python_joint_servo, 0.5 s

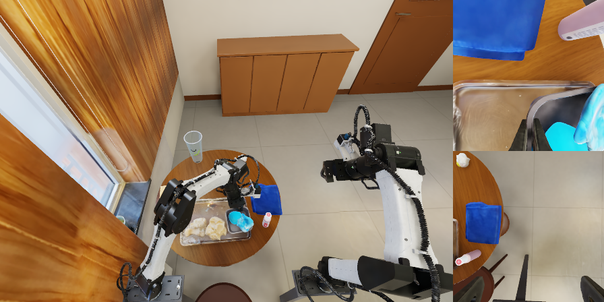R joints -12 77 97 -84 -7 -12, 272 -351 311, 46 2 -89, 3 -100 -1, 94. L joints -42 129 103 -65 23 39, 277 -25 55, -26 -28 -92, -94 -12 31, 6. Camera -100 26 871, 66 0 -75, -3 -100 -3
right.servo_j([-0.218, 1.335, 1.698, -1.471, -0.119, -0.216])
right.gripper.move(0.094)
left.servo_j([-0.728, 2.244, 1.803, -1.137, 0.396, 0.674])
left.gripper.move(0.006)

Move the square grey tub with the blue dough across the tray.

left.servo_j([-0.739, 2.268, 1.782, -1.159, 0.440, 0.745])
left.gripper.move(0.000)
